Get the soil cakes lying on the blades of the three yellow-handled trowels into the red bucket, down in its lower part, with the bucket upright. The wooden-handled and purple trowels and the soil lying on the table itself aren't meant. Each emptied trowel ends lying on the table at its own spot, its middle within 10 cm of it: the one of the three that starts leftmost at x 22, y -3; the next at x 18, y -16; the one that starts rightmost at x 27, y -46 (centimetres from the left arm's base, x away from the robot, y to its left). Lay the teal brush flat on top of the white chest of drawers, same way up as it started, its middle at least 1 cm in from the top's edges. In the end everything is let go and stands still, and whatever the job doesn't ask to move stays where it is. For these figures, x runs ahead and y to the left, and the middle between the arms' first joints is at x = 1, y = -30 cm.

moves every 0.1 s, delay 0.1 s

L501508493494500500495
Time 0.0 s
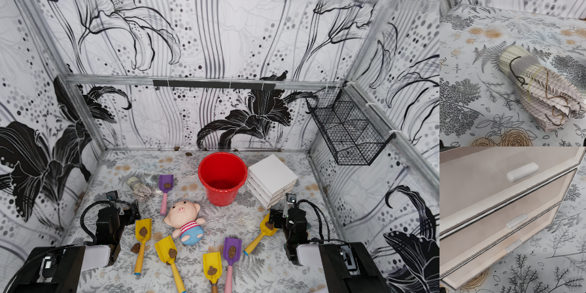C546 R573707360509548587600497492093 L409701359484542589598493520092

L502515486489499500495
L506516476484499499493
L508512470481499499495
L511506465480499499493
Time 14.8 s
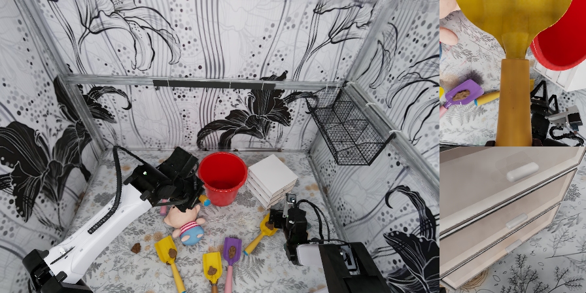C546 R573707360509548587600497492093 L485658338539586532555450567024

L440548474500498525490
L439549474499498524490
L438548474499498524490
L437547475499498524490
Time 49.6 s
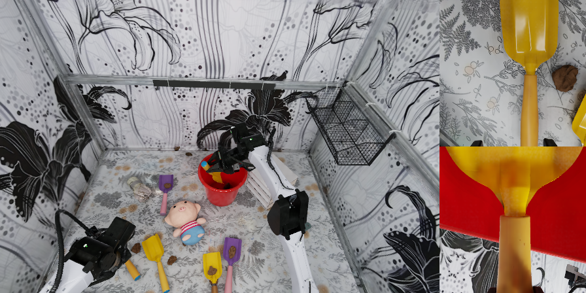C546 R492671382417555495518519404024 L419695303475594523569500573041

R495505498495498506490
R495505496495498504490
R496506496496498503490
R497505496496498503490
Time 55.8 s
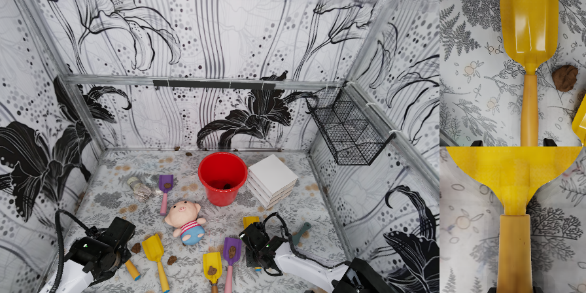C546 R541721316500597525600499502024 L419695303475594523569500573041

hold
R499501499499500501518
R499500499499501501518
R499500499499501501516
hold
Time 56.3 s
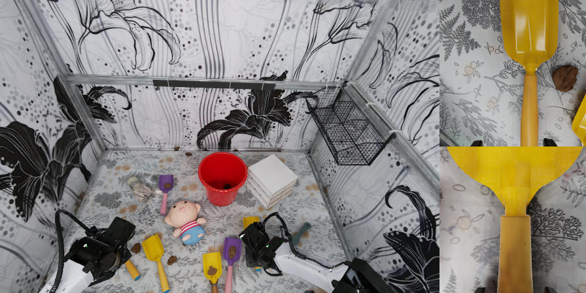C546 R541721316500597526600499502041 L419695303475594523569500573041

hold
hold
R505494493496501498500
R510488487493501495500
R516468487493505495500
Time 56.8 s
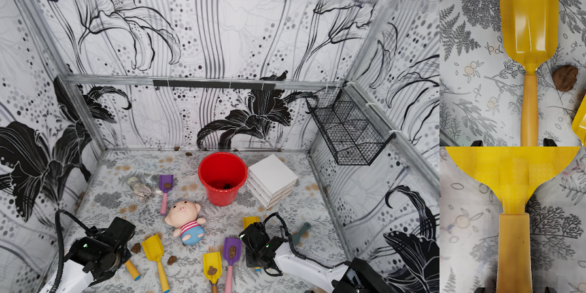C546 R542721314502597523600497502041 L419695303475594523569500573041

R518448489496509497500
R526437494500519499505
R536437495501526498505
R547451500500533496507
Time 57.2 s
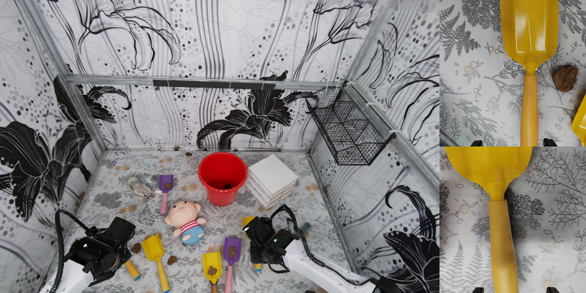C546 R546704315503597524599500487045 L419695303475594523569500573041

R551461505501537494505
R554471510502538494507
R553476513505538496505
R548483515506534497508
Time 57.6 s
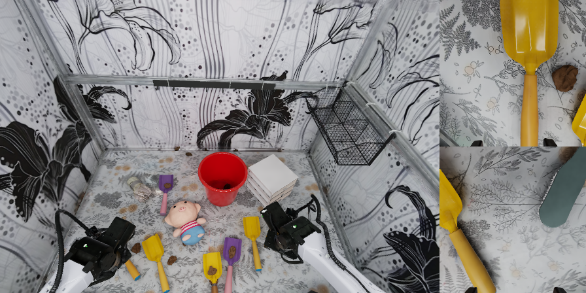C546 R561694319515596522586498450054 L419695303475594523569500573041

R543488516506530497505
R532491512505521497500
R524492510504515498500
R514492508504508498500
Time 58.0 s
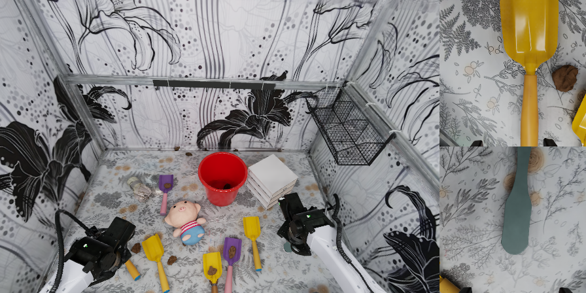C546 R573693322522596519569499427059 L419695303475594523569500573041

R508492507503504498500
R504493507503501498500
R504492506503501498500
R504492506503501498500
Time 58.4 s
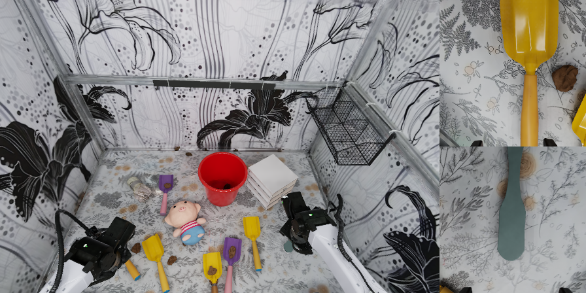C546 R573693322522596519568499427059 L419695303475594523569500573041

R504492506503501498500
R504494505503501498500
R503497502
R502499501
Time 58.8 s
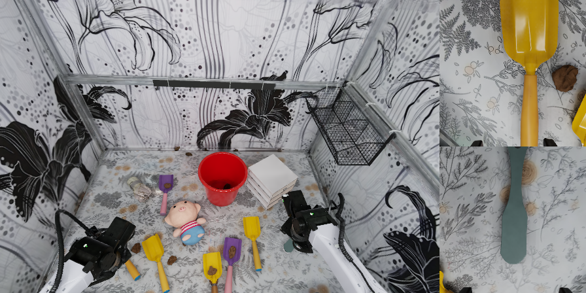C546 R574691324524595521567499426059 L419695303475594523569500573041

R500499500
hold
hold
hold
